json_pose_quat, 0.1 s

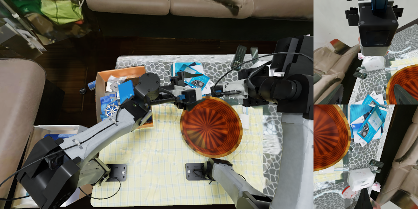R 273 -271 310, 52 -5 -86, 85 13 51, 0. L 272 -148 294, 19 -98 -2, -84 -16 -52, 78. Camera 54 1 736, 34 -1 -94, -1 -100 1
{"right": {"position": [0.273, -0.271, 0.310], "rotation": [0.219, 0.640, 0.720, 0.156], "gripper": 0.000}, "left": {"position": [0.272, -0.148, 0.294], "rotation": [0.281, 0.408, -0.585, 0.642], "gripper": 0.078}}

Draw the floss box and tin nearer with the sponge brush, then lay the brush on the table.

{"right": {"position": [0.270, -0.262, 0.315], "rotation": [0.215, 0.632, 0.724, 0.174]}, "left": {"position": [0.270, -0.149, 0.292], "rotation": [0.285, 0.403, -0.588, 0.641]}}
